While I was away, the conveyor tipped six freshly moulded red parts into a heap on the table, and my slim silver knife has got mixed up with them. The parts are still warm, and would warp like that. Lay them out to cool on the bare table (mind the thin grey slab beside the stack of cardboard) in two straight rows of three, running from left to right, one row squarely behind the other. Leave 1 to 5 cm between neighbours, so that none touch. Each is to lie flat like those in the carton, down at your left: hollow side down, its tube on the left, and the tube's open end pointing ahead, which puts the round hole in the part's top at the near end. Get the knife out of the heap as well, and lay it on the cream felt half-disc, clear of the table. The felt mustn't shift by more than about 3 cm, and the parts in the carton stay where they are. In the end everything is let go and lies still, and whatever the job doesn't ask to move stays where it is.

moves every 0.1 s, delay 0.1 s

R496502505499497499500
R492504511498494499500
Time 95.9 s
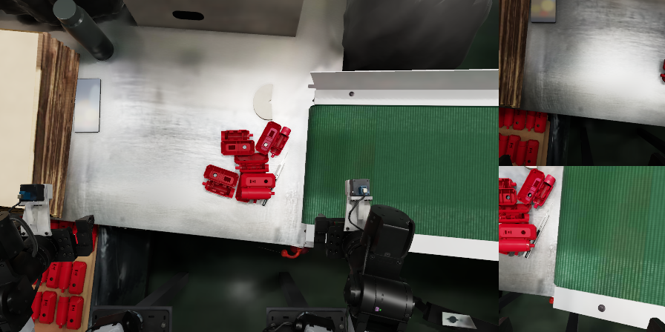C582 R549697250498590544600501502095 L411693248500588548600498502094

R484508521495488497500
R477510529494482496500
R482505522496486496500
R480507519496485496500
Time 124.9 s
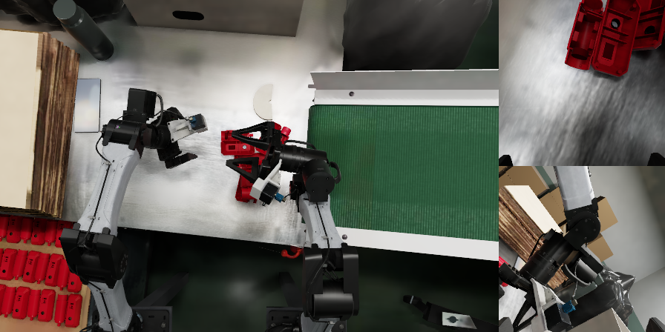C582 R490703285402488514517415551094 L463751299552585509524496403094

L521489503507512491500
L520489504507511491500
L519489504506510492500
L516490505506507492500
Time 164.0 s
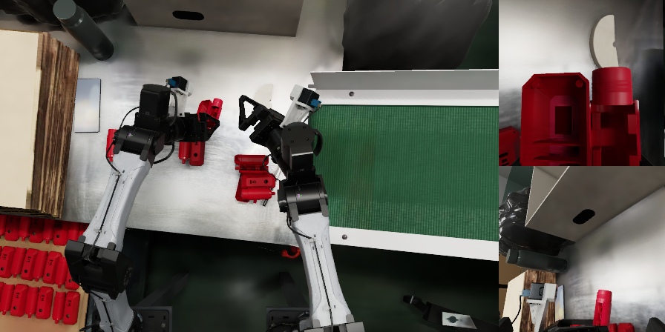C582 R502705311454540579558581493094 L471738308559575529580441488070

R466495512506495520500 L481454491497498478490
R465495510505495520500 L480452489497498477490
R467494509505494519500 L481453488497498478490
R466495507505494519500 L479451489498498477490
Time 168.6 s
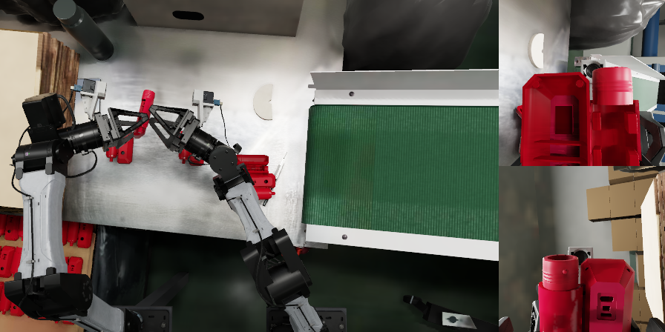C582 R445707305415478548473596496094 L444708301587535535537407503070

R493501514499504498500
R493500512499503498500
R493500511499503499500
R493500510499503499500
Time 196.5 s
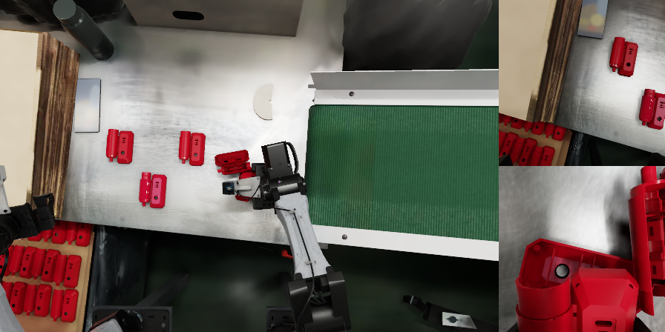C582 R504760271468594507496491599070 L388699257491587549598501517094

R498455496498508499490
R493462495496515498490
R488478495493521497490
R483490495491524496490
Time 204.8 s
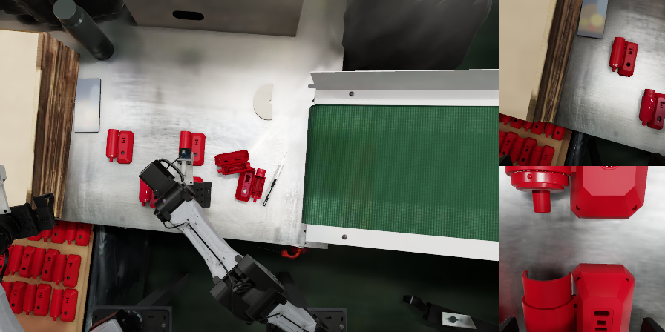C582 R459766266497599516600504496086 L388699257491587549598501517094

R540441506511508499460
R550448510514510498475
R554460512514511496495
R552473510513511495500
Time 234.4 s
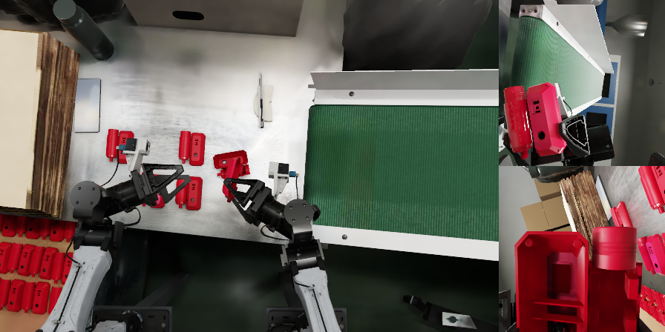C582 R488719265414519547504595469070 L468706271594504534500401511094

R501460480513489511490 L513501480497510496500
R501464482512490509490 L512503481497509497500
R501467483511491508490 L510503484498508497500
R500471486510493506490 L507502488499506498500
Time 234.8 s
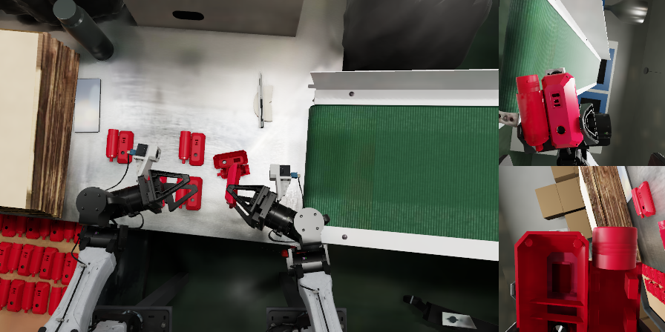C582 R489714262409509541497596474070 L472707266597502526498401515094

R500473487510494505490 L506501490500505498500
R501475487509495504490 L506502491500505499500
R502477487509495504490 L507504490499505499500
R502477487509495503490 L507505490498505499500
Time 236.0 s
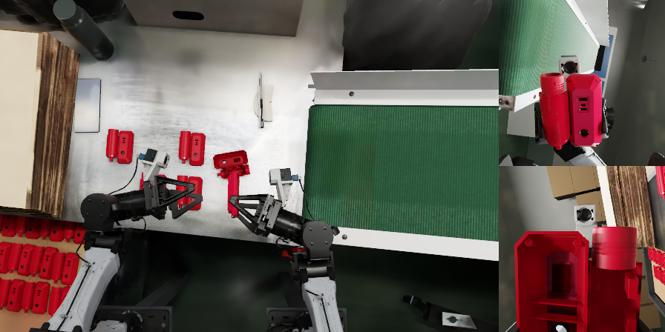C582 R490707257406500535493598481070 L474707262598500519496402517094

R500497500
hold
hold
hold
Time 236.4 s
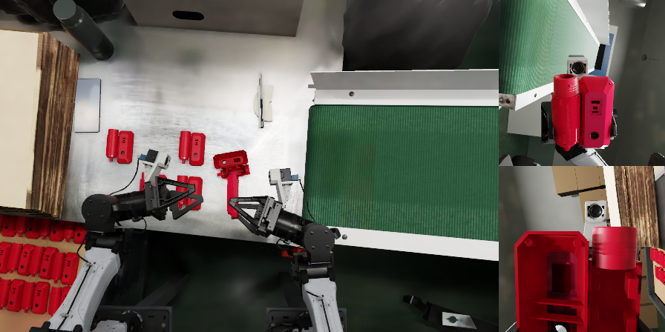C582 R490705256406498534492598484070 L474708261598500518496401517094

R500502501
R500502501
R500502501
R500502501
R500502501
R500502501
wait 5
L511499503500499500500
L521499505500498500500
L532498507501497500500
L533496512501495500500
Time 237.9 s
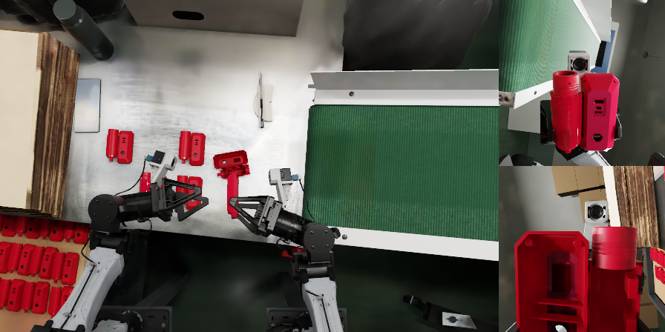C582 R490706256406498534492598484070 L480708260599500515497402518094

L526493515502494500500
L520493516502493500500
L516494516502494500500
L515496514502494500500
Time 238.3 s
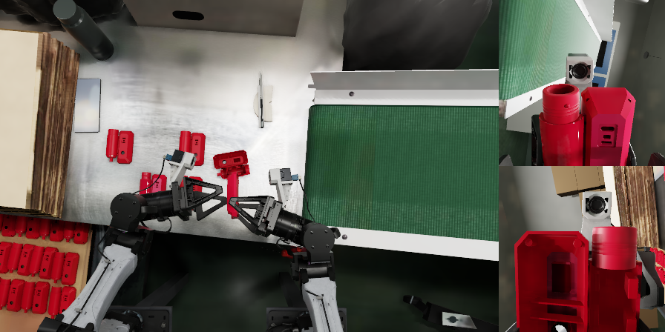C582 R490706256406498534492598484070 L488708261599500516497402518094

L513496513502495500500
L511496511502496500500
L509495511502496500500
L508494510502497500500
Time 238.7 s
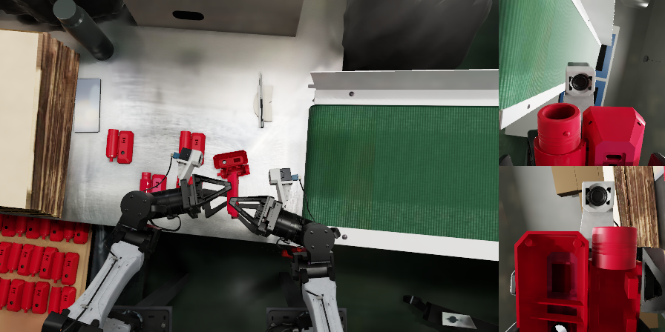C582 R490706256406498534492598484070 L492708263598500518497402518094

L509494509502497500500
L509495508502497500500
L506496508502497500500
L503496507502497500500
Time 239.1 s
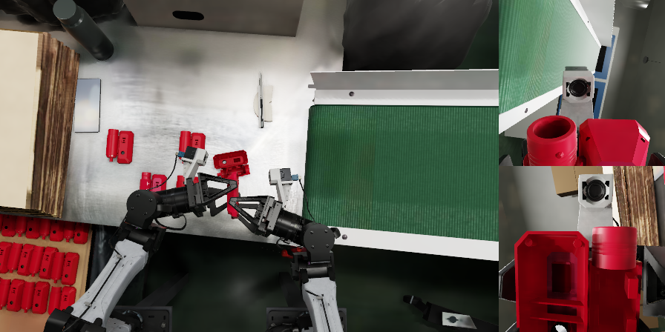C582 R490706256406498534492598484070 L496708263598500518497402518094

L500495508502497500500
L500494507502498500500
L500494507
L500494507502498500500
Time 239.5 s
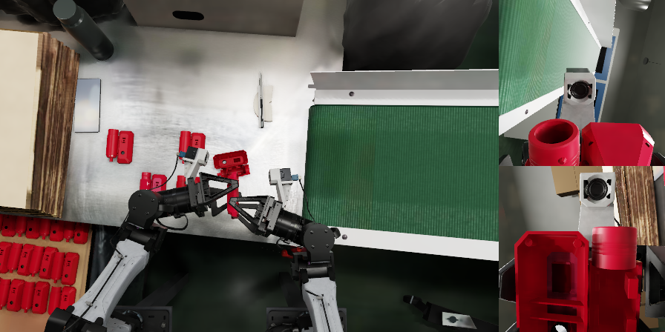C582 R490706256406498534492598484070 L496708264598500519497402518094

L500496505
L500499503
L500501502
hold
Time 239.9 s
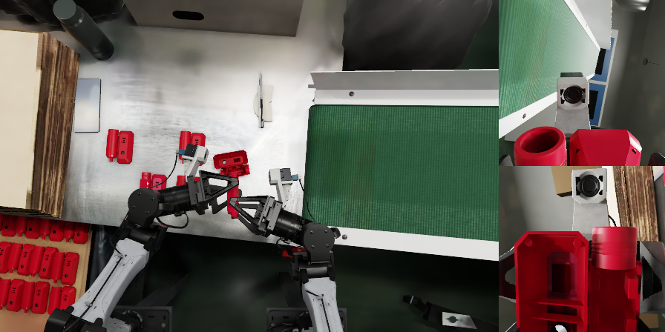C582 R490706256406498534492598484070 L496707265598500520496401517094

hold
hold
hold
L500499500501500500467
L500499500500500500467
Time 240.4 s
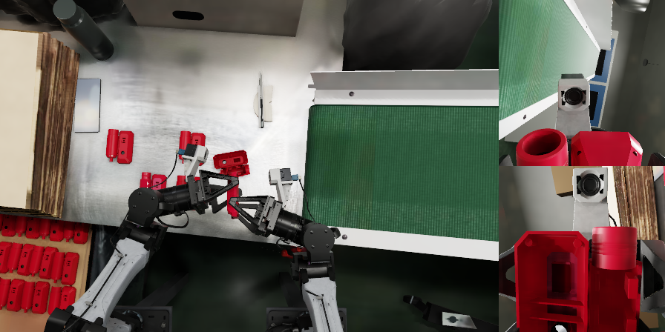C582 R490706256406498534492598484070 L496707265598500521497401517079

L500499500500500500482
L500499500500500500492
L500499500500500500492
L500499500500500500492
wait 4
R500500500500500499525
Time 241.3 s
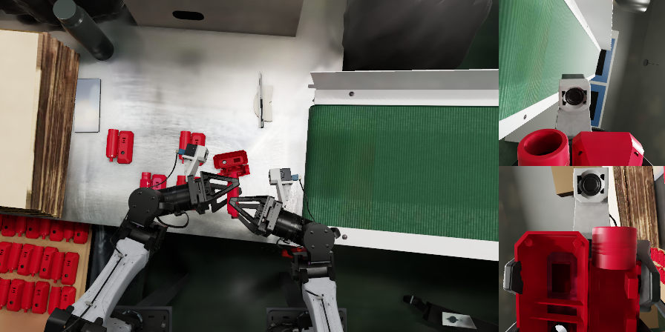C582 R490706256406498534492598484070 L496707265598500521497401517070

R500500500500500499525
R500499500500500500518
R500497500
R500496500
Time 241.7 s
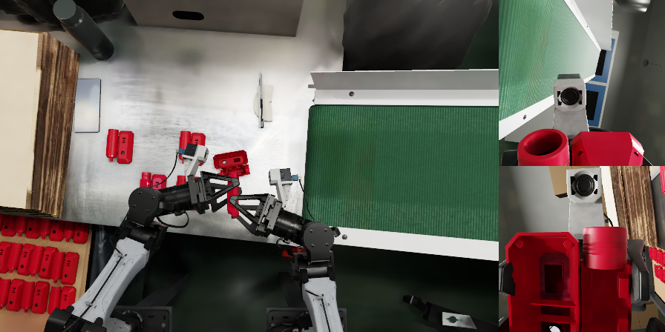C582 R490707256406499534493598482094 L496707266598500521497401517070

R500496500
R500496500
R500496500
R510497497
R520497494
R531497499497502500500 L491502502501498501490
R534497502492502501500 L482504506502496502490
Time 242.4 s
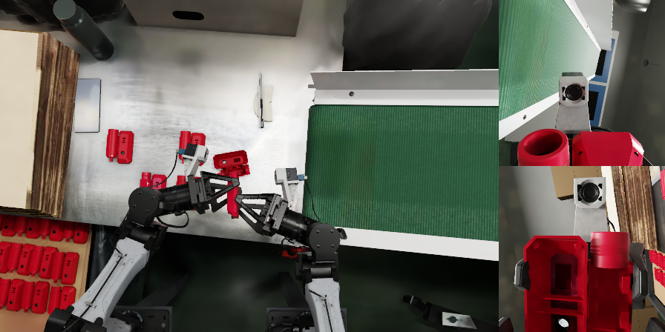C582 R496705257407498537492598485094 L496707266598500521497401517070

R520500516485503501500 L478509515504492505490
R505499529481504502500 L476514522504489508490
R496500534481504502500 L480515521504489508490
R493510539478506501500 L480517524505488511490
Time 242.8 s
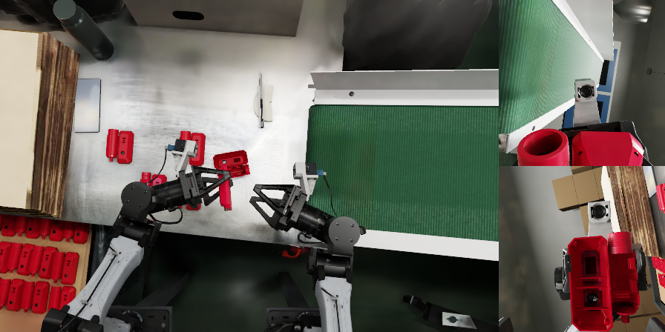C582 R502702264409502541491597476094 L490711271595505530501401514070

R493516542475509500500 L478518529506486513490
R494515537478509499500 L479516527506487512490
R493517537477510498500 L476520528505487514490
R492521538475511496500 L474525528504487517490
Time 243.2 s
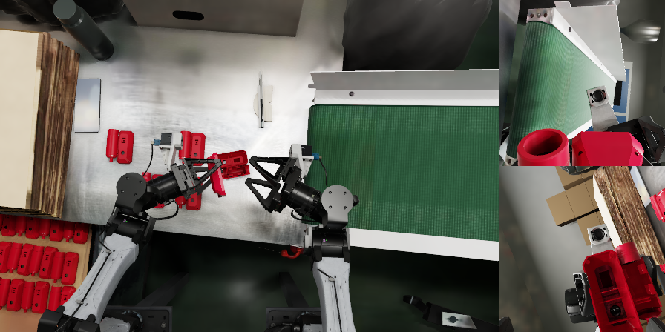C582 R500704276412510546489591460094 L484715279590513542511401508070

R493520532478509497500 L477523524503489515490
R492525530477509495500 L474528523502489517490
R492529528475510494500 L471533522501490519490
R492525523479508494500 L474530519501492516490
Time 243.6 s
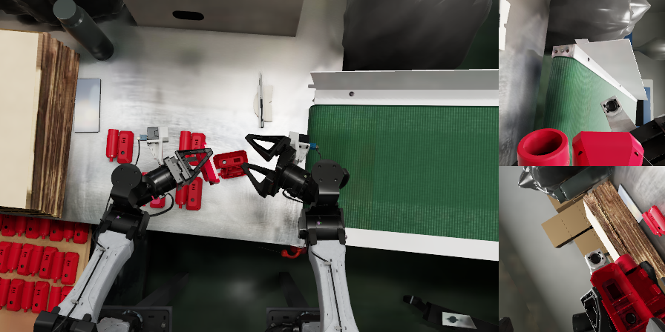C582 R497707287417522551489583446094 L476720286581524553525403506070

R491528521478508492500 L471530518501492518490
R491533520476509491500 L469532516500492521490
R492529516480507492500 L474527512500494517490
R492534513478507490500 L469529511499494519490
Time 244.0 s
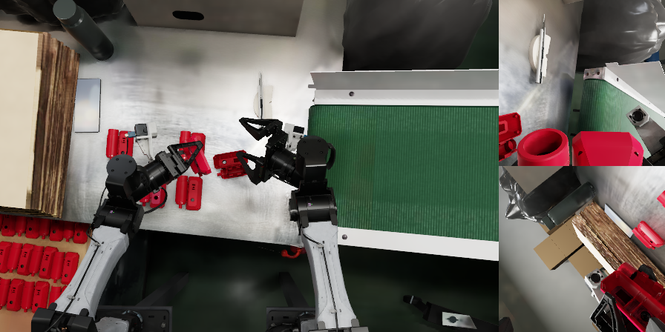C582 R494711293422535552491576435094 L469726290572535559539408507070

R493537510477508488500 L466533509498495522490
R493530509481507490500 L472528507497496518490
R493534504479506488500 L468529505497497520490
R494537501477507486500 L465531502496497522490
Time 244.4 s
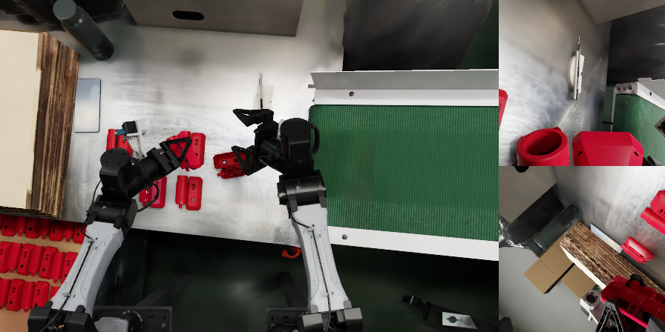C582 R491718298430551549494565424094 L459732293560548563556418510070

R496531501481506488500 L471527501496498518490
R495535495480505486500 L468528499494499520490
R497538492478506483500 L465530496493500522490
R498532493482505486500 L471525497494500518490
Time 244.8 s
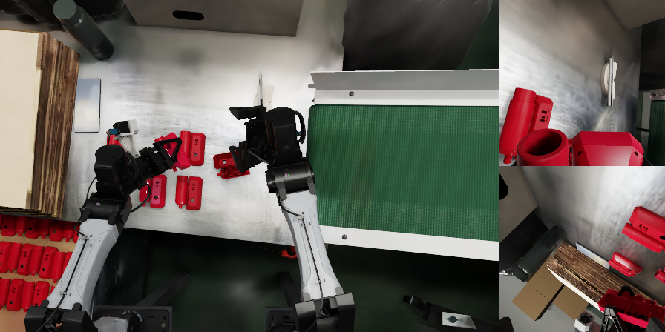C582 R489723300437564545497556417094 L452737294550559563569428513070

R498534489480504484500 L467527493493501519490
R501537484478504482500 L464530489491502521490
R501537483478504478500 L458531486489504524490
R501540476476503476500 L455531483488505526490
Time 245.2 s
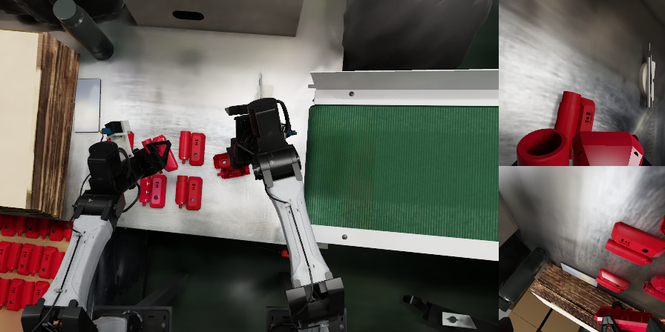C582 R487728301448576538502545411094 L442743293538570560581443515070

R505539470476503474500 L456529478486507526490
R509537468476502472500 L457529474484508526490
R514534464477502471500 L458527470482509525490
R516531462477501470500 L458525468481510524490
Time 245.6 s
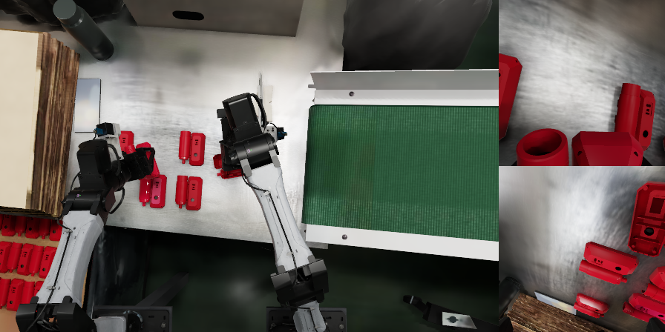C582 R485735297468592525511529405094 L428749288520584550594470514070

R518527460478500471500 L460523465480511522490
R520523461480500473500 L464520466481511519490
R520519464482500477500 L472517469483510515490
R519516469485500481500 L477514472484509512490
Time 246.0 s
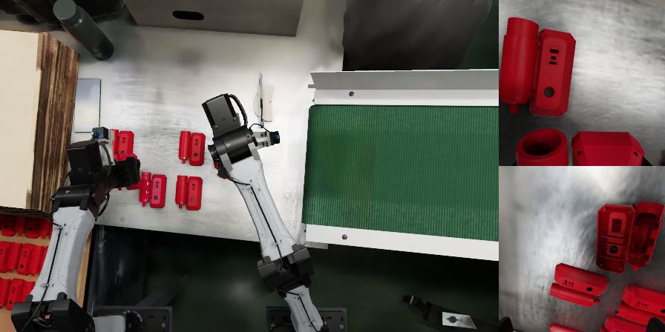C582 R486739291486598514517517403094 L418752282507592538599488509070

R516513475488501485500 L482512475486507509490
R514512478489501487500 L484510478487506507490
R511511481491501489500 L486510479488505506490
R509511483491500490500 L488509481489504505490
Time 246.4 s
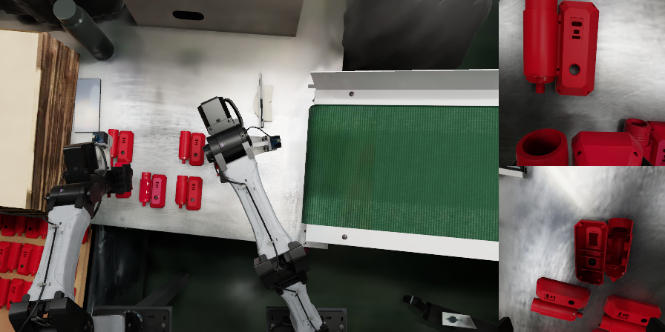C582 R489740288495599509518510402094 L413753277500596529600499501070

R508511483491500491500 L490509483490503503490
R508511484492500492500 L491508484491502503490
R507511485492501493500 L491508485491502503490
R507510485492501493500 L491507484491502503490
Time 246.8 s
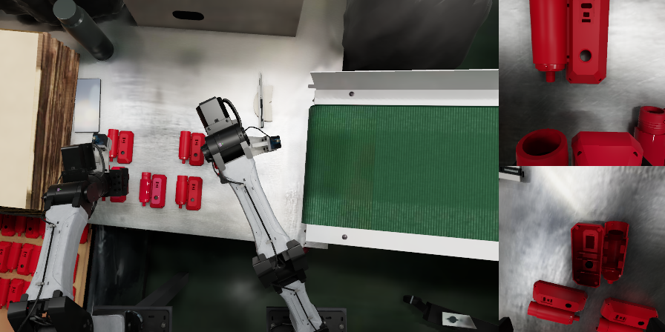C582 R489740288497600508519509402094 L411754275498597525600503498070

R507510485492501493500 L492507486492501502490
R506509487493500494500 L494507488493500501490
R505506491495500496500 L496507489493500500490
R504501494498501498500 L497507490494499500490
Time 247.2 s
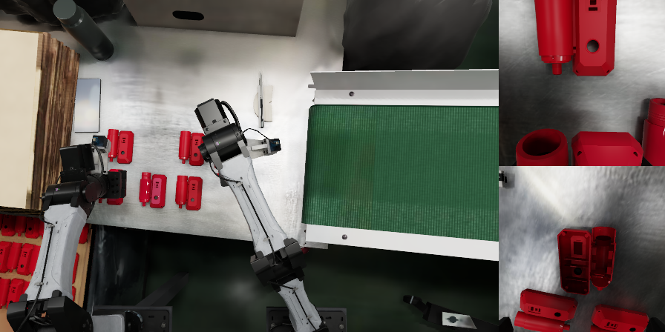C582 R490743285501600503519503402094 L410754274496597523600505496070

R502500497 L498506491494499500490
L498506491494499500490
L498505492495499499490
L498504494497499499490
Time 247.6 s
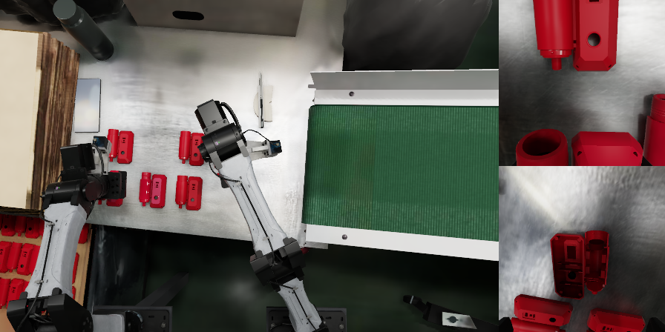C582 R491743284503600501518501402094 L409755272496598520600505496070

R499497500 L499502496
R499496501 L501500499
R499495502 L502501499
R499496502 L502501500
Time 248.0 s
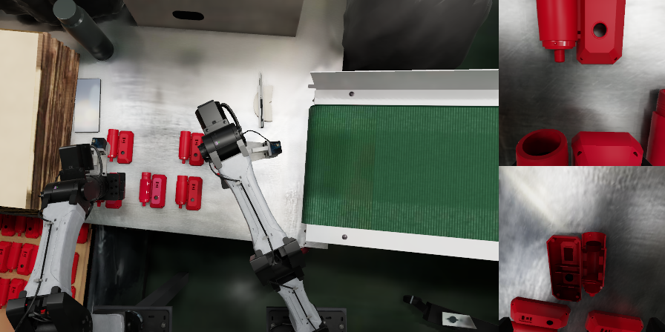C582 R491744283504600501518500402094 L409755271496598518600505496070

R499496502
R499496502
R499496501
R499496501
R499496501
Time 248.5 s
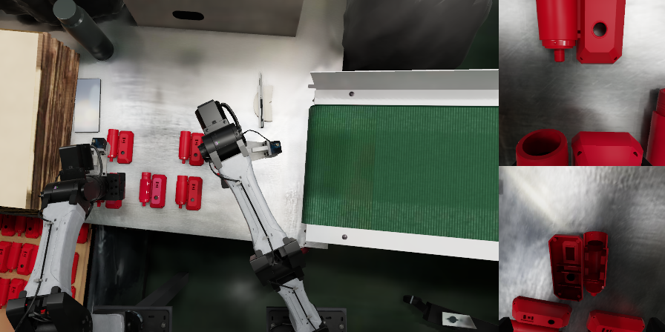C582 R491744284503600502518501402094 L409755271496598517600505496070

R500498500
hold
hold
hold
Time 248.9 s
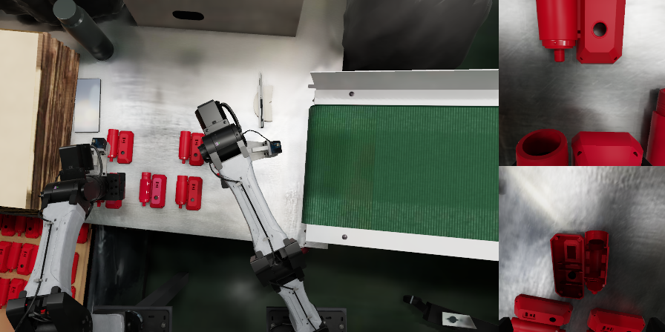C582 R491743284503600502518502402094 L409755271496598517600505496070

hold
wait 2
R500509501499499500496 L500510501
R500518503 L500520502
R502531503498499500500 L500527502
